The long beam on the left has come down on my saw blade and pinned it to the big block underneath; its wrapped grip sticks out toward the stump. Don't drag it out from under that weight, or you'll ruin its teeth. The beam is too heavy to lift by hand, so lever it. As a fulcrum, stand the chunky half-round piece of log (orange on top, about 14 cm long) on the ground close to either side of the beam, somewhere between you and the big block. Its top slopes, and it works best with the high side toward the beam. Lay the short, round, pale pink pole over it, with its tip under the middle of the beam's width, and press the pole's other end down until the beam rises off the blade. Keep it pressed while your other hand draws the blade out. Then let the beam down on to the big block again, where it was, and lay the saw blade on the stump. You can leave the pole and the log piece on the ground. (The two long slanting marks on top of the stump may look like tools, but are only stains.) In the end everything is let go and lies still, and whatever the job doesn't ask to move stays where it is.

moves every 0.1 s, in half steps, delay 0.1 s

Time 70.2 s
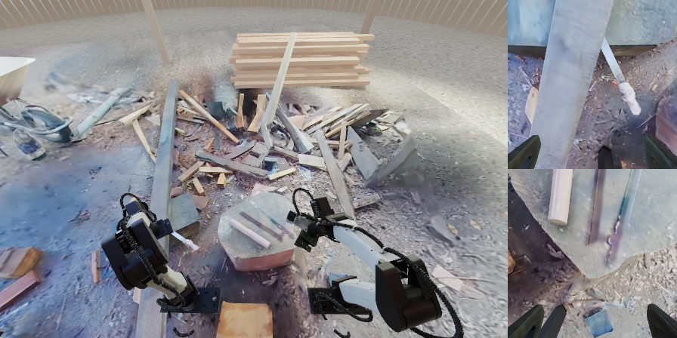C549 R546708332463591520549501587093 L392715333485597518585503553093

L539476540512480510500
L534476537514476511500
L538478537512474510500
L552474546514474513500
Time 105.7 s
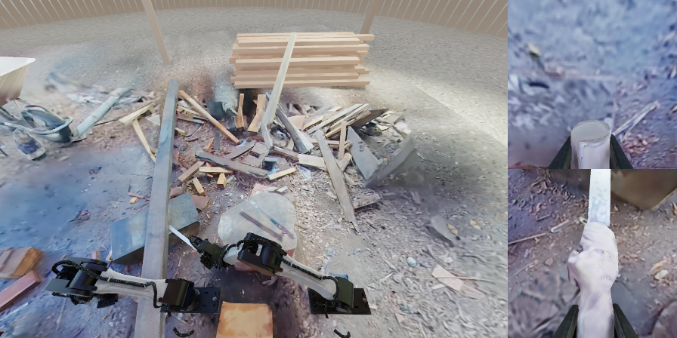C549 R433765326443578527552509585030 L331779284492600499474499597029

R509452496505518507490 L591598490500498478490
R508450501507518507490 L591598490500498478490
R506448503507516507490 L591598490500498478490
R508448499507516507490 L591598490500498478490
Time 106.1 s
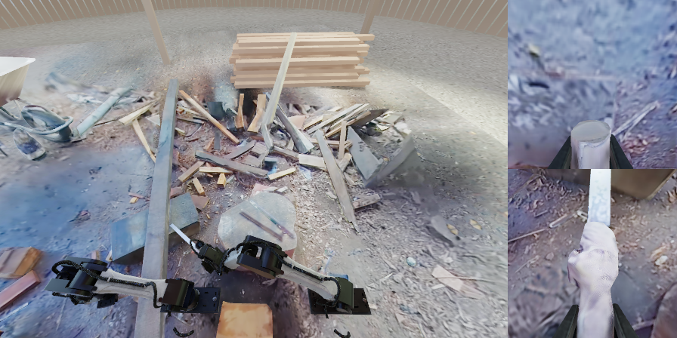C549 R436765324445578530557509582030 L331779284492600499474499597029

R507446497507516507490 L591596490500498478490
R505446497507516507490 L591598490500498478490
R502446498507514507490 L591596490500498478490
R497446504507512507490 L591598490500498478490
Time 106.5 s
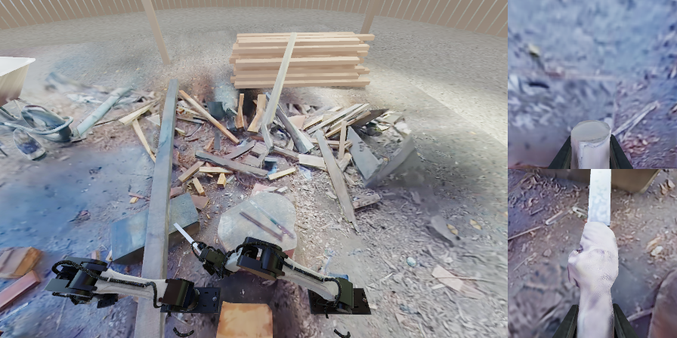C549 R438765322447578533561508579030 L331779284492600499474499597029

R495446507507508507490 L591598490500498478490
R492446509507508507490 L591598490500498478490
R492446509507506507490 L591598490500498478490
R492446509507506507490 L591598490500498478490
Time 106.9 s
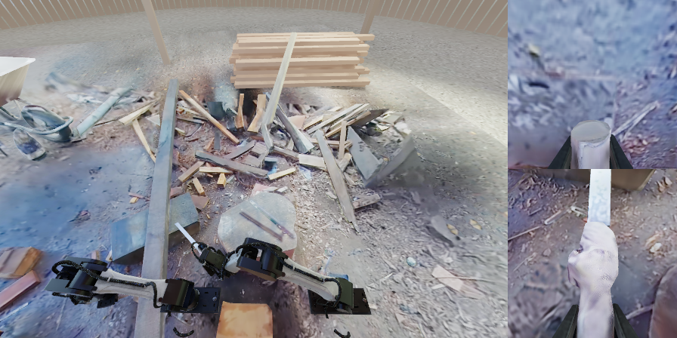C549 R439765322448578534563509578030 L331779284492600499474499597029

R493446507507504507490 L591598490500498478490
R492446509507504507490 L591598490500498478490
R493446507507504507490 L591598490500498478490
R492446509507504507490 L591598490500498478490
R492446509507504507490 L591598490500498478490
R492446509507504507490 L591598490500498478490
R492446509507504507490 L591598490500498478490
R492446509507504507490 L591596490500498478490
R488450508507504507490 L591598490500498478490
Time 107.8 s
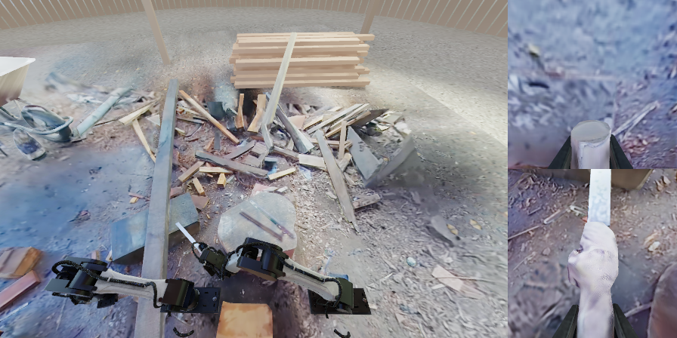C549 R439764322448578534563508577030 L331779284492600499474499597029

R484460507507504507490 L591598490500498478490
R489476504505502505490 L591596490500498478490
R496492499 L591598490500498478490
R496496497 L591596490500498478490
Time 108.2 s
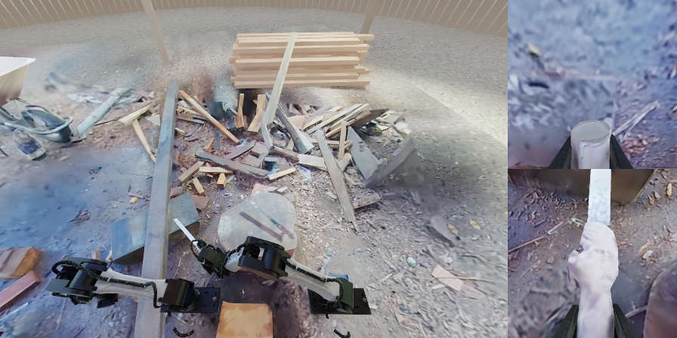C549 R438759324446576537564508576030 L331779284492600499474499597029

R498496498 L591598490500498478490
R496496497 L591598490500498478490
R496496497 L591598490500498478490
R496496497 L591598490500498478490
R496496497 L591596490500498478490
R496496497 L591598490500498478490
R496496497 L591598490500498478490
R498496500 L591598490500498478490
L591596490500498478490
L591596490500498478490
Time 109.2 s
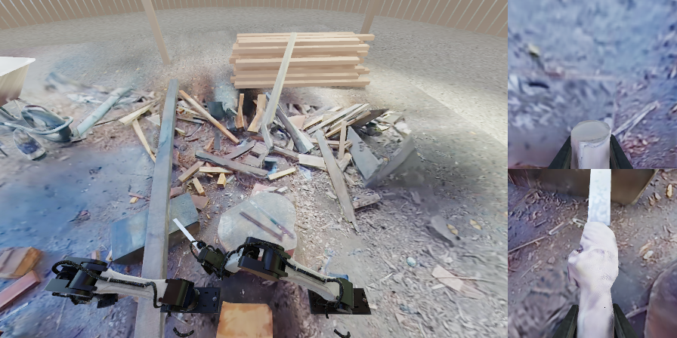C549 R438759323446576537564508577030 L331779284492600499474499597029

R500496502 L591598490500498478490
R500492502 L585588491499498482490
R499488504 L579578492498498487490
R499470504 L571568491497498493490
R499454506500498502490 L558556492496498499490
R502430509 L554552492494498501490
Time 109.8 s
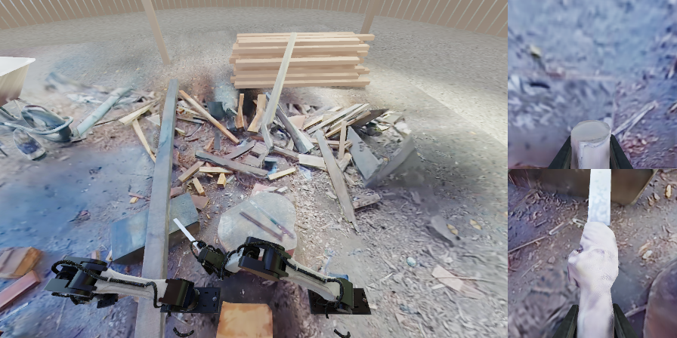C549 R438756323445575537564508577030 L331778284488599499474498597029

R506416511498496500490 L548550493494498501490
R509438508499494496490 L550554493494496497490
R517444509497492493490 L546552492494496497490
R529452509496490489490 L544546492494496497490
